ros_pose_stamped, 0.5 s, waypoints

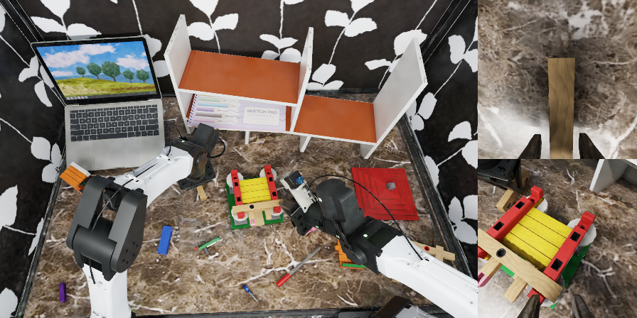R 285 -96 123, 58 50 -64, 64 -77 -1, 30. L 401 152 24, 24 9 -97, 36 -93 1, 35. Camera 22 40 818, 49 -2 -87, -3 -100 1
right_pose: {position: {x: 0.2851, y: -0.0957, z: 0.1229}, orientation: {x: -0.852, y: -0.308, z: -0.396, w: 0.149}}
right_gripper: {position: 0.0305}
left_pose: {position: {x: 0.4014, y: 0.1518, z: 0.0238}, orientation: {x: -0.975, y: -0.183, z: -0.128, w: 0.021}}
left_gripper: {position: 0.0349}

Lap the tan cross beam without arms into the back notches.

right_pose: {position: {x: 0.2851, y: -0.0957, z: 0.1230}, orientation: {x: -0.852, y: -0.308, z: -0.396, w: 0.149}}
right_gripper: {position: 0.0311}
left_pose: {position: {x: 0.4014, y: 0.1524, z: 0.0236}, orientation: {x: -0.975, y: -0.182, z: -0.128, w: 0.021}}
left_gripper: {position: 0.0036}
